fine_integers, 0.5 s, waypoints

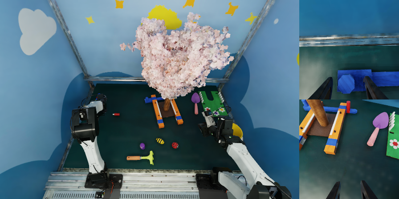R 293 -270 123, 72 25 -64, 33 -94 0, 31. L 373 486 42, 1 71 -70, 100 0 1, 47. Camera -126 62 870, 64 0 -77, 1 -100 1
29315,-26969,12283,-26931,-4586,-12527,3143,37272,48607,4217,-17561,-17607,-7457,4651

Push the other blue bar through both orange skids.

29342,-26969,12313,-26934,-4583,-12522,3236,37202,48818,4091,-17594,-17569,-7377,0
